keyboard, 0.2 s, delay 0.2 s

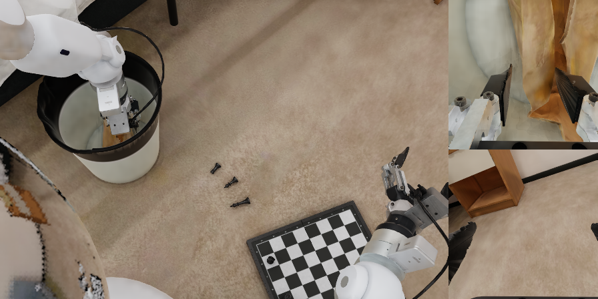R 385 827 388, 53 16 84, 75 37 -54, 101. L -252 1098 615, 1 100 0, -98 1 -20, 41. Camera 1142, 0 89 45, 100 0 0

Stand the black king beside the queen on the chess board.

L> r19 w1
